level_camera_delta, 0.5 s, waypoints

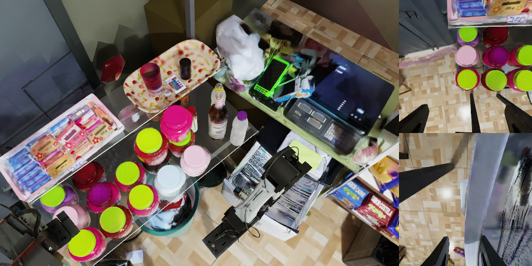R 231 1280 283, -3 100 -4, 60 5 80, 38. L -390 824 124, -32 87 37, 76 1 65, 92. Camera 1231, 0 89 45, 100 0 0

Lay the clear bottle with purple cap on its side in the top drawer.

R533436553506501498500 L500500500
